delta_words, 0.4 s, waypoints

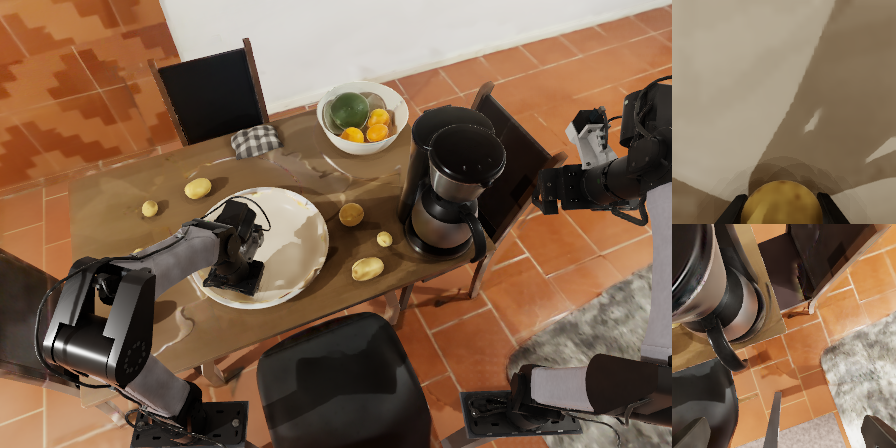R 368 538 415, -2 87 48, 100 0 4, 92. L -209 825 394, 5 99 12, 97 -1 -26, 42. Camera 848, -1 83 56, 100 1 0

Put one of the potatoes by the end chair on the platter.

R right 0 L left 3 down 2 tipaway 0 open 12
